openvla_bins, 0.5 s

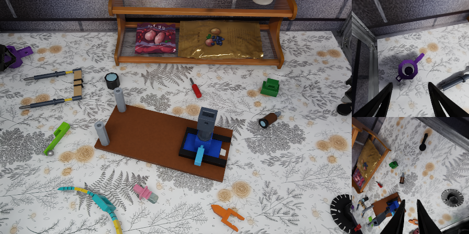R 317 -26 501, 2 13 99, 66 75 -11, 24. L -482 -164 768, 12 -12 99, 98 17 -10, 73. Camera 590, 1 -59 -81

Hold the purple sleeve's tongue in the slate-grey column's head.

128 128 128 128 128 128 65 128 127 127 129 128 128 195
